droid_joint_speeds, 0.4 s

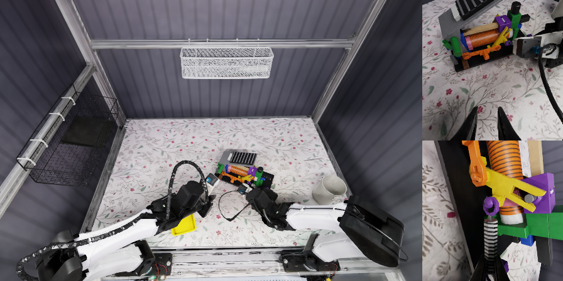R joints 50 79 22 5 43 -25, 260 -165 44, 80 -10 -60, 50 -45 74, 13. L joints -53 60 32 -10 -6 -4, 208 55 134, 55 -57 -61, -72 -70 0, 24. Camera -123 62 872, 63 -1 -78, -2 -100 0

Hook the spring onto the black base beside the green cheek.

[0.00, -0.01, 0.02, -0.10, 0.02, 0.02, 1.00, 0.00, 0.00, 0.00, 0.00, 0.00, 0.00, 0.75]
